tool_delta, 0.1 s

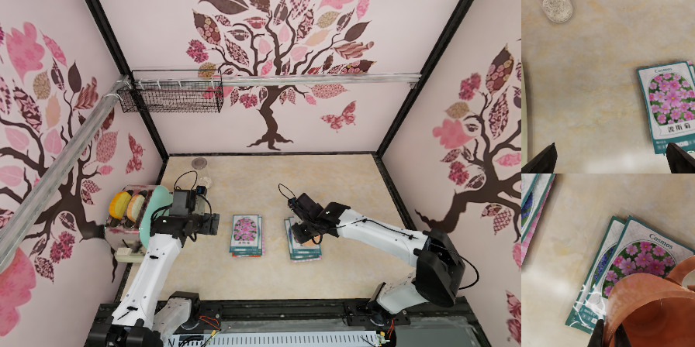R 142 777 377, -17 94 30, 87 0 49, 10. L -203 715 394, 10 83 55, 99 -1 -16, 91. Camera 881, 0 76 65, 100 1 0

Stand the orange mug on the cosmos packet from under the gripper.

R509499491499507501490 L500500500500500500501
